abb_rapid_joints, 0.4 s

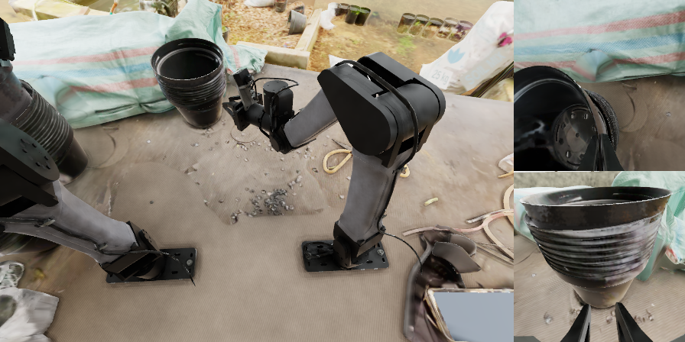R joints 26 109 44 54 -21 -4, 413 44 131, 66 73 -17, 74 -67 -1, 26. L joints 34 93 111 -68 0 23, 335 464 313, 52 37 -77, 27 -93 -26, 4. Camera -85 -7 555, 52 -4 -85, -5 -100 1
T_ROB_R: MoveAbsJ [26.1,109.0,44.3,54.3,-21.4,-4.4], vmax, fine, tool0;
T_ROB_R: g_MoveTo 26.1;
T_ROB_L: MoveAbsJ [34.4,93.3,110.9,-67.5,0.0,23.2], vmax, fine, tool0;
T_ROB_L: g_MoveTo 3.8;

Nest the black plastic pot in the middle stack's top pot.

T_ROB_R: g_MoveTo 25.7;
T_ROB_L: MoveAbsJ [35.1,85.8,93.3,-53.4,0.7,24.0], vmax, fine, tool0;
T_ROB_L: g_MoveTo 0.0;
